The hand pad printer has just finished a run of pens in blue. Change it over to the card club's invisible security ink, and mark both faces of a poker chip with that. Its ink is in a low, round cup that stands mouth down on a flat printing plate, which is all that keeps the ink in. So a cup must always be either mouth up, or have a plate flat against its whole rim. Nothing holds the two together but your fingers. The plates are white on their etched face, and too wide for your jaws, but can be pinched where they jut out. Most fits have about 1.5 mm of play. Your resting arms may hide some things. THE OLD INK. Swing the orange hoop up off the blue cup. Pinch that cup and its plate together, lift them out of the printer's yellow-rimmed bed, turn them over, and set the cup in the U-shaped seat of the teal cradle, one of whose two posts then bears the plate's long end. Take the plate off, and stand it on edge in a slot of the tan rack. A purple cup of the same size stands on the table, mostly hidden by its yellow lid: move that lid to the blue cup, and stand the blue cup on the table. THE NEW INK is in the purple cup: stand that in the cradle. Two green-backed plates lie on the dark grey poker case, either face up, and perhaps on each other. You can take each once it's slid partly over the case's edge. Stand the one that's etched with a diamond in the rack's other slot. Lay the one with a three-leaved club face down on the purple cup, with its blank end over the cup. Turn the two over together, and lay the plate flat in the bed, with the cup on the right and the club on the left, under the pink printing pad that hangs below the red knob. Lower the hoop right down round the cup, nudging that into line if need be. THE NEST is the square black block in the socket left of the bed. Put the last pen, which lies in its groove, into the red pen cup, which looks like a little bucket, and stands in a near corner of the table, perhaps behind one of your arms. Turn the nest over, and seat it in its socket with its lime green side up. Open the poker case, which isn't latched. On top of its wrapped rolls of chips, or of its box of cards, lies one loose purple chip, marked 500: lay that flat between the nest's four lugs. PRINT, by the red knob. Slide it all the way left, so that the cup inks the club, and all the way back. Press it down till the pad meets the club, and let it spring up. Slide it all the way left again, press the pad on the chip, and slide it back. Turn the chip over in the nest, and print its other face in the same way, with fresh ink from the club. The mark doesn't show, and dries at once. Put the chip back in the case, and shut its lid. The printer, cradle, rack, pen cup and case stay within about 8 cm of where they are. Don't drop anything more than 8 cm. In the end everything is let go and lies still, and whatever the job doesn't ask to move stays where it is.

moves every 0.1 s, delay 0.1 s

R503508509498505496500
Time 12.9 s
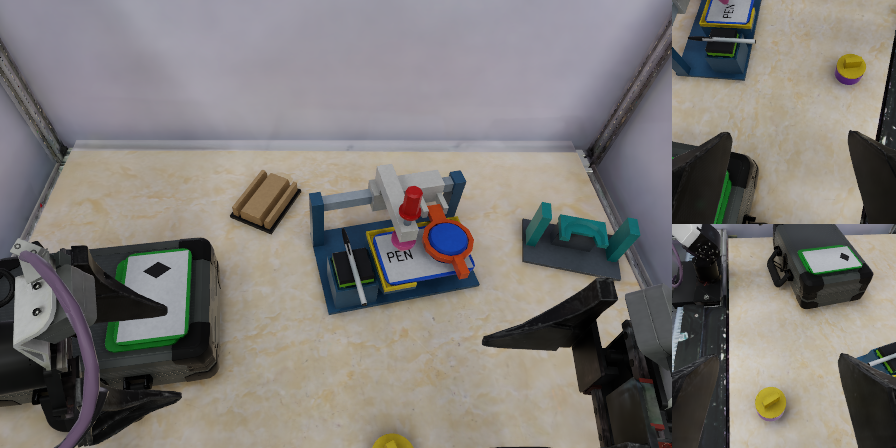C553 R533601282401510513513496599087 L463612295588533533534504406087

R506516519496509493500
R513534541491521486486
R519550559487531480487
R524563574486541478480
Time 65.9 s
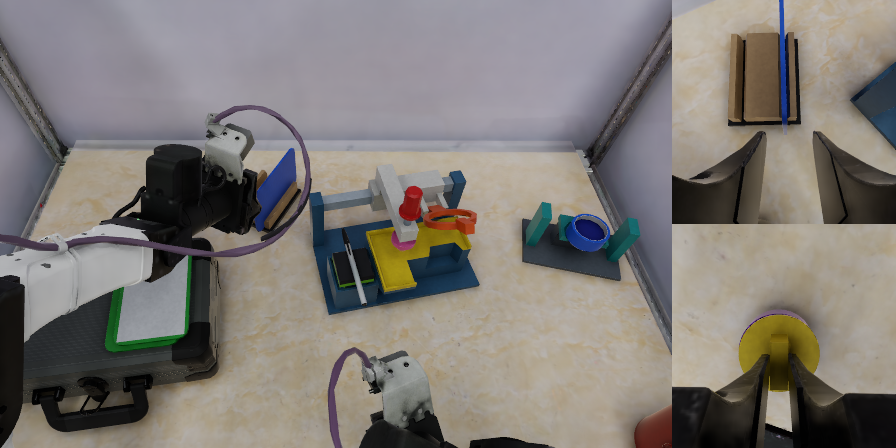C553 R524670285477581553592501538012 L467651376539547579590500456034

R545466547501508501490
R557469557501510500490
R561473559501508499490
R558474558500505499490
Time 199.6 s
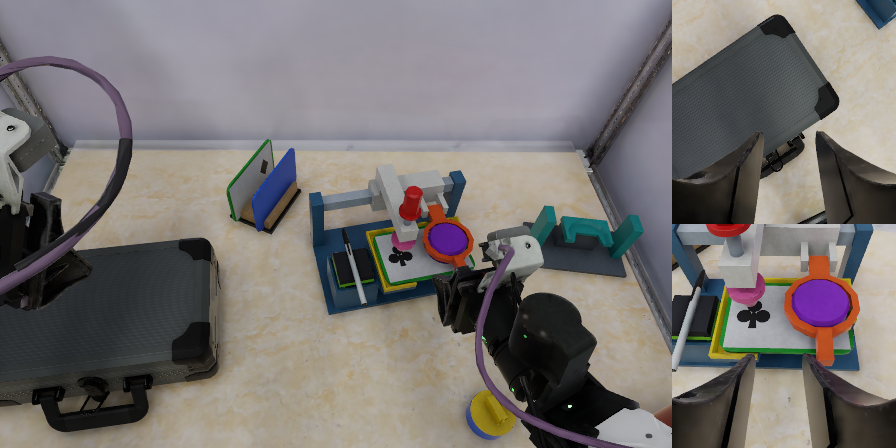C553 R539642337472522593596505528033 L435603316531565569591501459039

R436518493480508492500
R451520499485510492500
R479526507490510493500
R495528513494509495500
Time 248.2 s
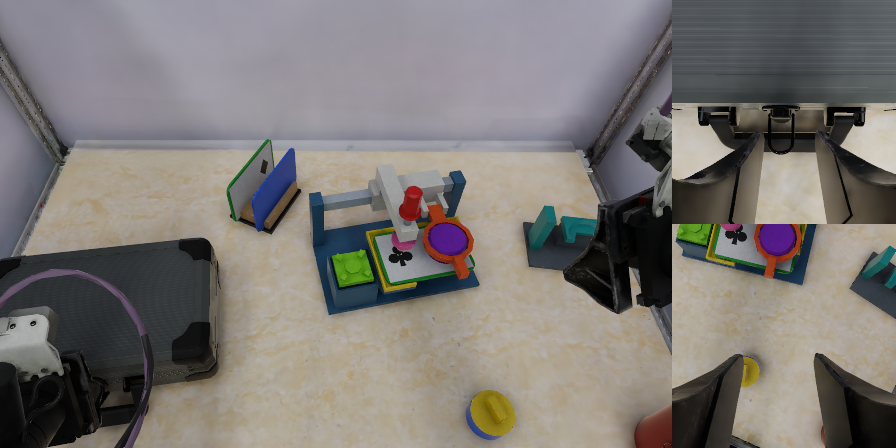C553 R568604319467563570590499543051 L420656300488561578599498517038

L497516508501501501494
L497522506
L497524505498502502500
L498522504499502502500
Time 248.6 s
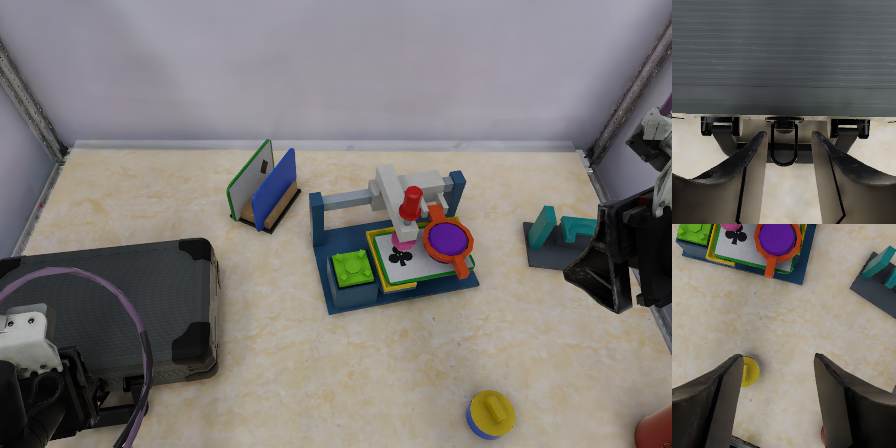C553 R568604319467563570590499543051 L419657302486559579598499518033

L499520504500503502500
L499520504
L498520503
L499518502
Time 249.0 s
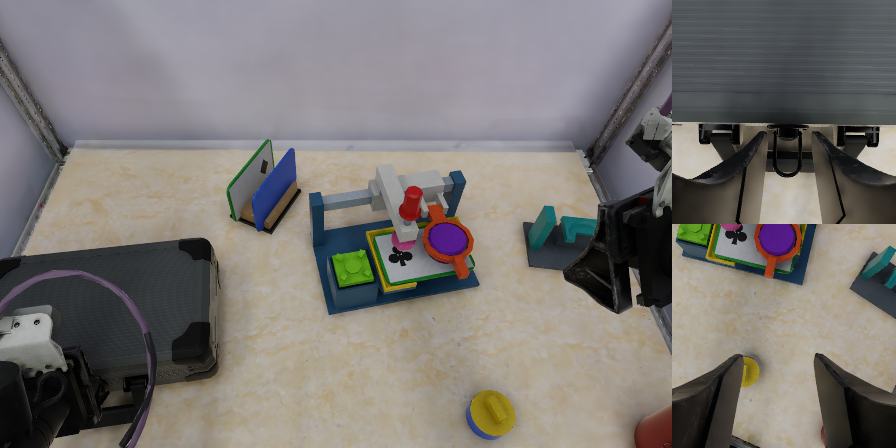C553 R568604319467563570590499543051 L418660304486558580598499518033

L500515500
L501513499
L501513498
L501514497
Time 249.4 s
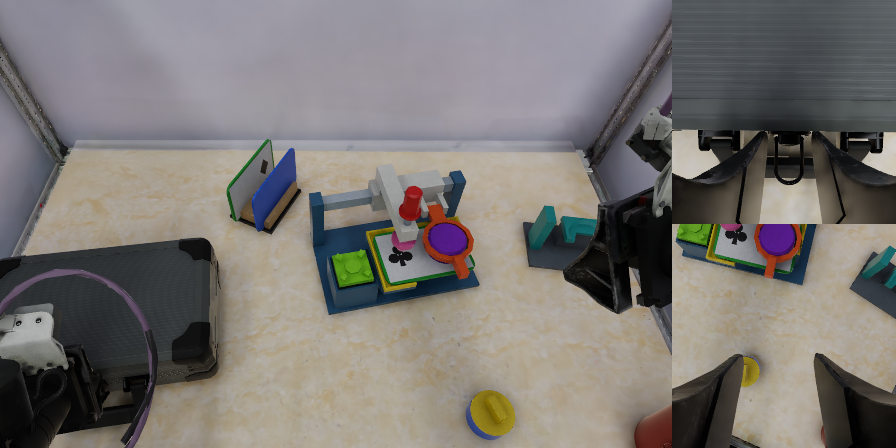C553 R568604319467563570590499543051 L417660305486558581598500517033

L501514497
L501512497498501501468
L501508498499501501468
L500503499500500501480
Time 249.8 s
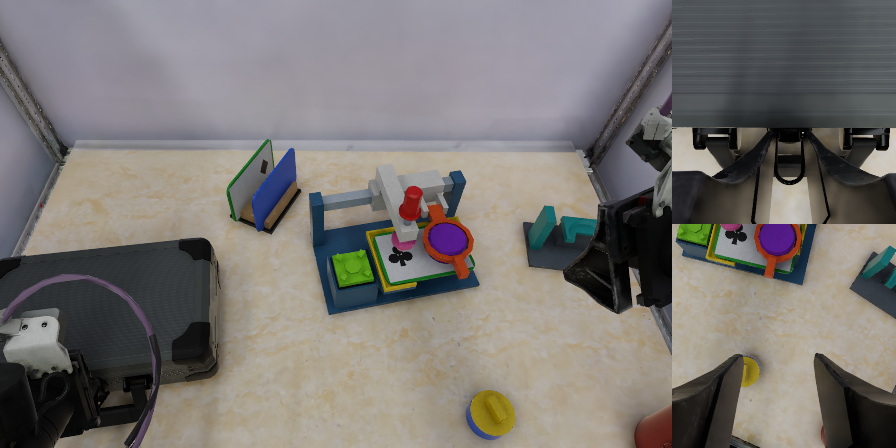C553 R568604319467563570590499543051 L418663304487559580599500516014

L500502500500500501494
L500502500500500501494
L500502500500500501494
hold
L500502500
hold
hold
L499502500
L499502500
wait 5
L500502500
L500502500
L500499500
L499496500
L499488501
L499481502
L499469505499500500494
L499458507498500500494
L499445513494500499494
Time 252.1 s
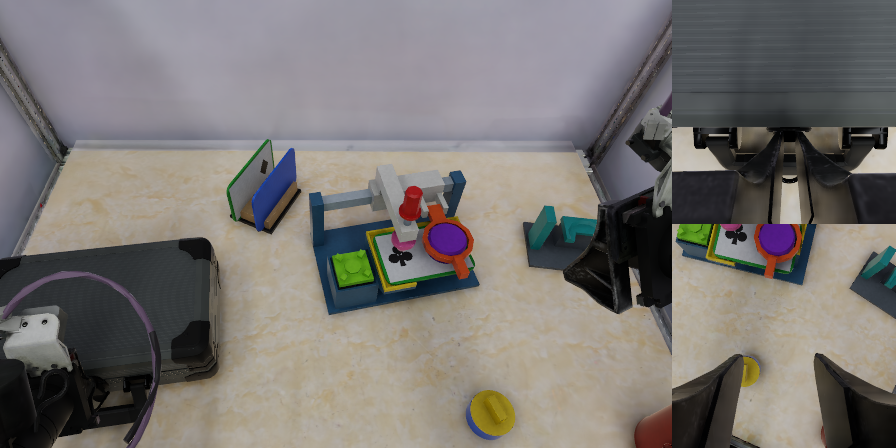C553 R568604319467563570590499543051 L418661304487561578599501516008

L498436518492500499494
L496428526490500498494
L495423534491500498494
L495437530
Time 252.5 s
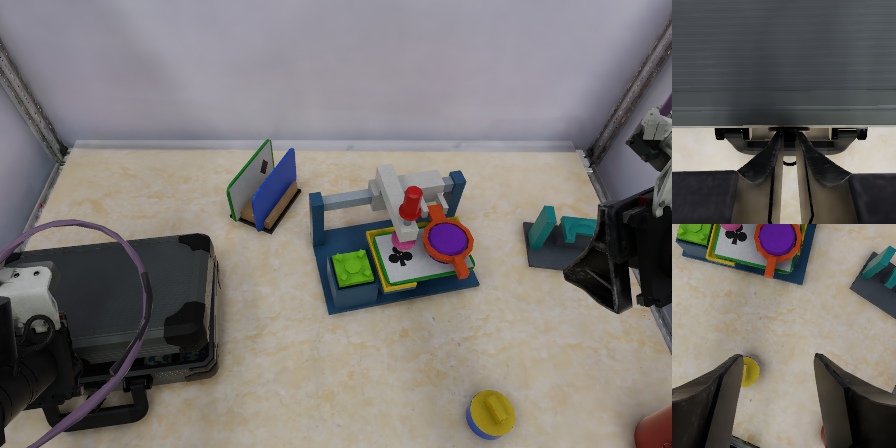C553 R568604319467563570590499543051 L417650307489575565599502515008

L494436539502499499494
L493432548506499500494
L493437546508499500494
L492435556511499501494
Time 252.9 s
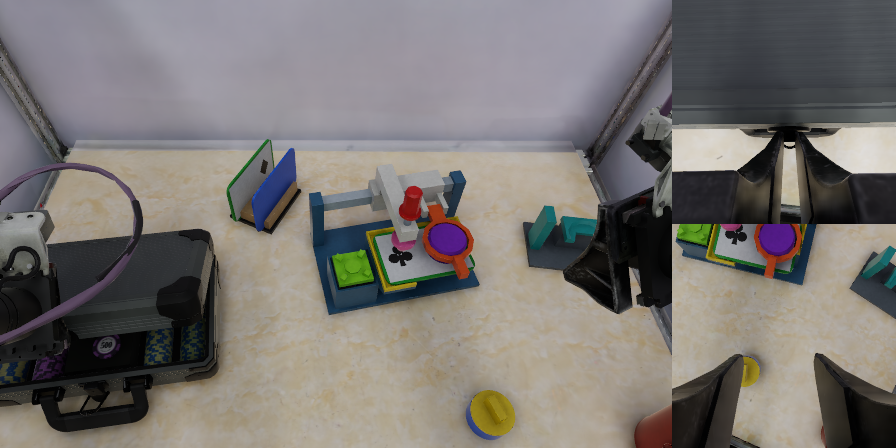C553 R568604319467563570590499543051 L417639312491585552599501515008

L491437564515499501494
L491445558514499501494
L491450562516499502494
L491458561517499502494
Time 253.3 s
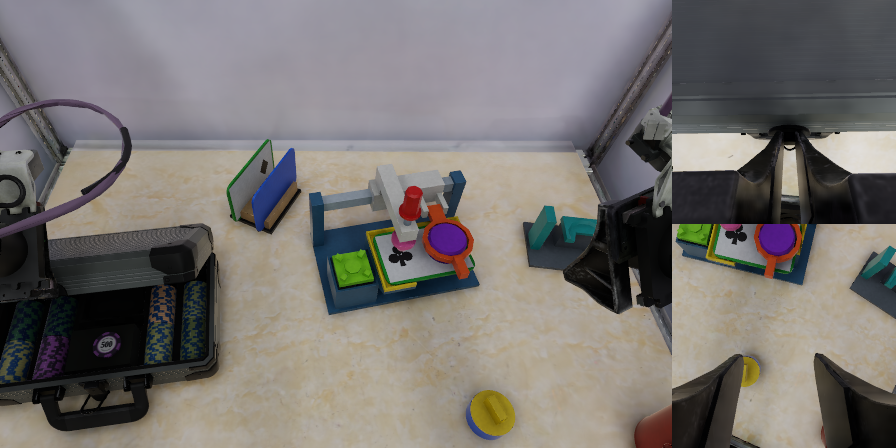C553 R568604319467563570590499543051 L415627322492586550599501515008

L490461565515499502494
L489464570515499502494
L489471570513499502494
L489478566511499501494
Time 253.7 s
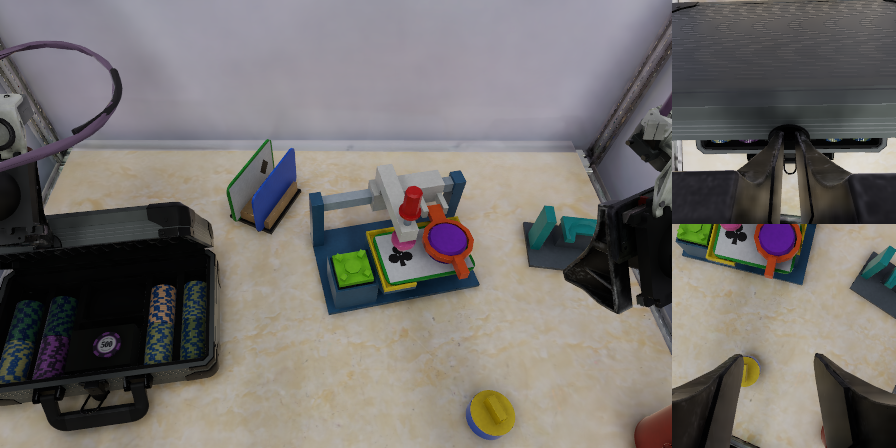C553 R568604319467563570590499543051 L413617336491582556599501515008

L490486563509499501494
L490493559507499501494
L491497553504498501494
L492503549503498501494
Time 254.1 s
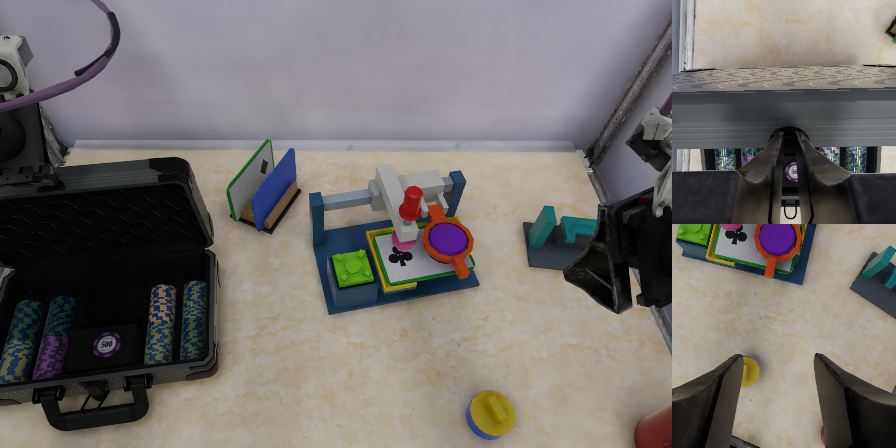C553 R568604319467563570590499543051 L410612355490576564599500514008

L492506546503498501494
L493508541503499500494
L493512540503499500494
L493514540504499500494
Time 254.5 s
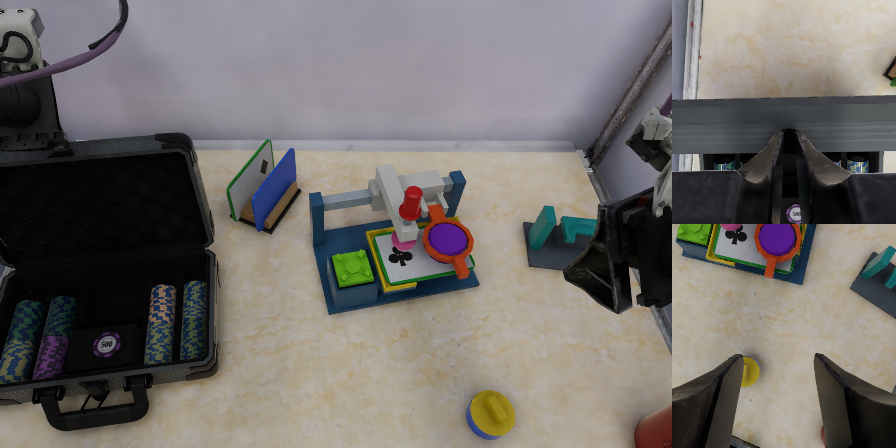C553 R568604319467563570590499543051 L408613370490572569599500514008

L494513531503499500494
L494514526502498501494
L495514521501498501494
L495513519501498500494
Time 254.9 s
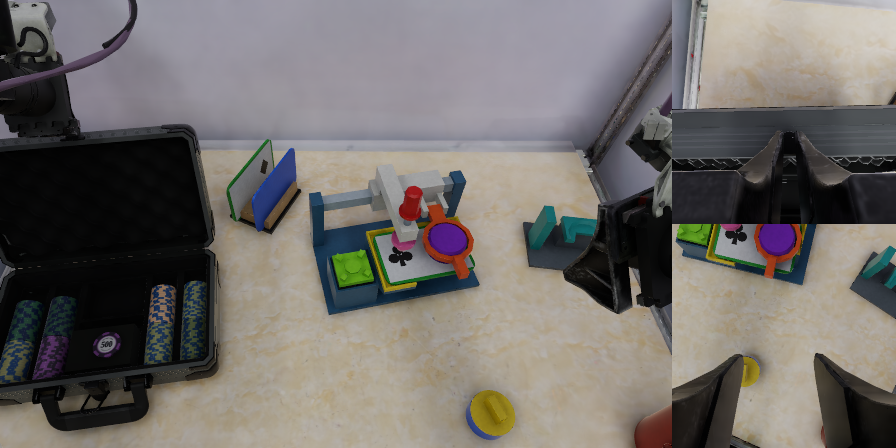C553 R568604319467563570590499543051 L406617381489568573599500514008

L497510512
L497509509
L498508506499499500494
L497508506
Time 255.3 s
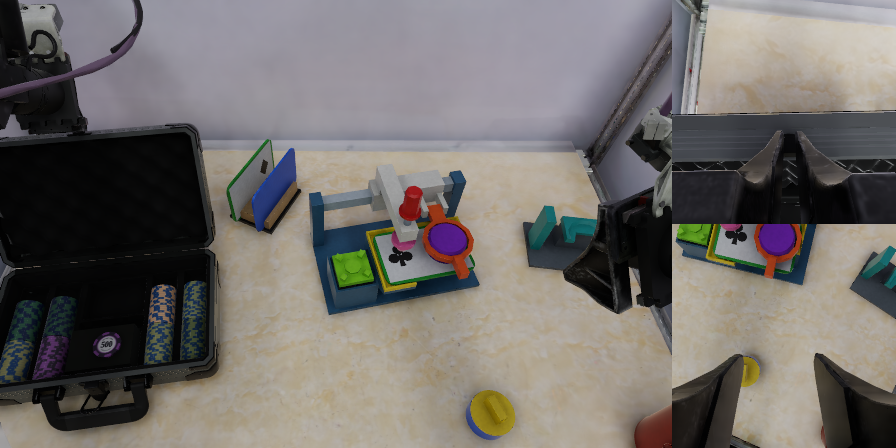C553 R568604319467563570590499543051 L405620387489565575599500514008

L497507505
L497507505
L498505502
L498505501
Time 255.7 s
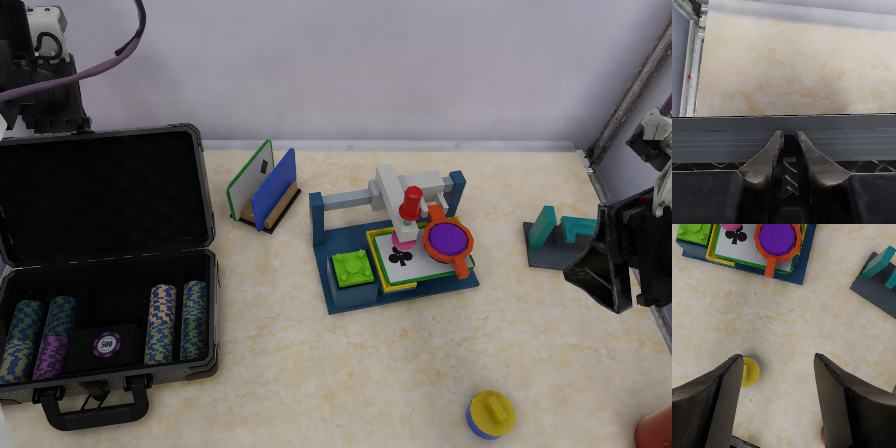C553 R568604319467563570590499543051 L404622390489565575599500514008

L498505501498499500494
L498505501
L498504500
L498502498
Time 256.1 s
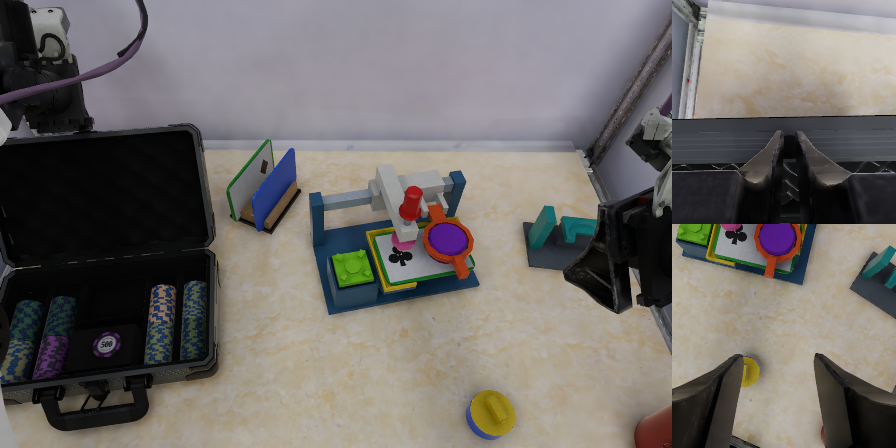C553 R568604319467563570590499543051 L404623392489564576599500514008

L498501496
L498500495
L498500495
L498500495
L499500495
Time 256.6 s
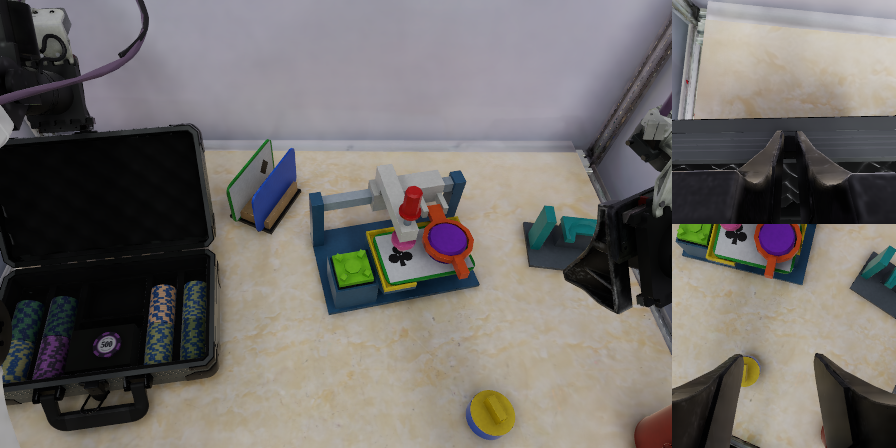C553 R568604319467563570590499543051 L404624392489564576599500514008

L499500495
L499499495
L499499495
L499499495
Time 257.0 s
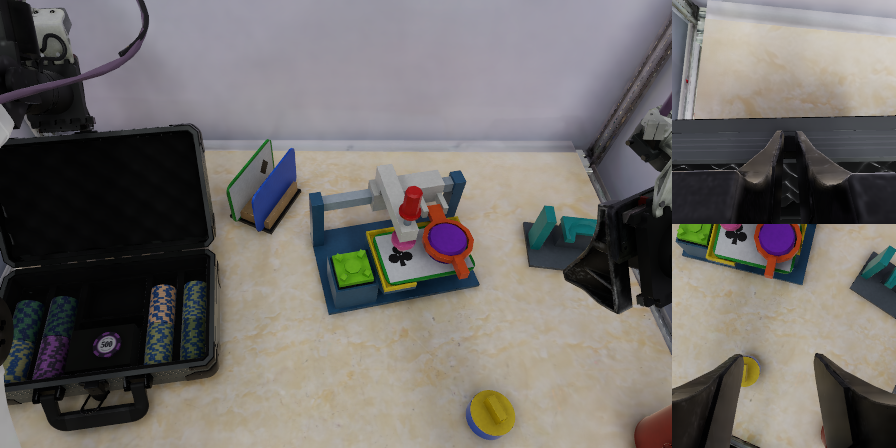C553 R568604319467563570590499543051 L404624392489565575599500514008

L499500495
L499500496
L499500496
L499501496
L499501496
L499501496
L499501496
L499501496
L499501496
L499501497
L499501497
L499500497
L499500498
L499500498
L499500498
L499500498
hold
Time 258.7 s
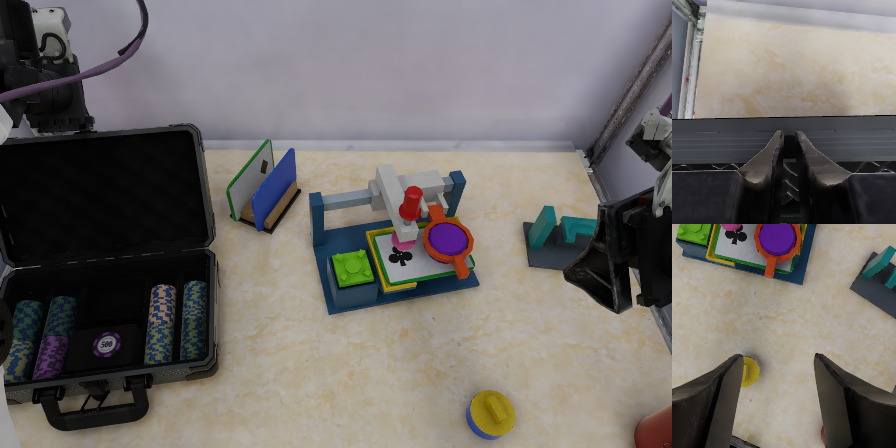C553 R568604319467563570590499543051 L404623392489565575599500514008

hold
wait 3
L500501500500499500528
L499501500500499500528
L500501501501499500524
